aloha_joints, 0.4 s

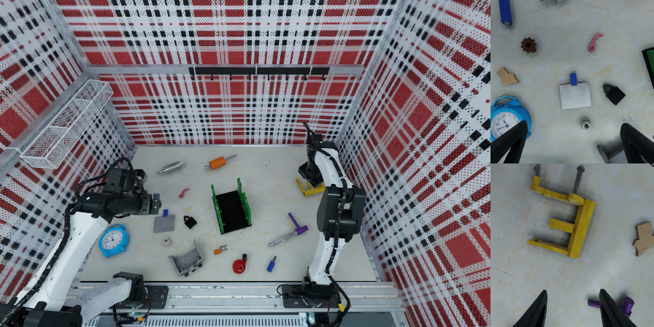R joints -4 112 100 -68 7 52, 407 -355 126, 15 -13 -98, -83 -55 -5, 52. L joints -7 61 64 -62 -4 -7, 257 284 203, 50 0 -87, 1 -100 0, 94. Camera -124 -71 879, 65 0 -76, 0 -100 0
[-0.124, 1.065, 1.111, -1.091, -0.073, -0.115, 1.00, -0.076, 1.959, 1.739, -1.195, 0.118, 0.910, 0.56]

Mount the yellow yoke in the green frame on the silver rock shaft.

[-0.124, 1.064, 1.111, -1.091, -0.073, -0.115, 1.00, -0.125, 2.182, 1.945, -1.313, 0.092, 1.125, 0.55]
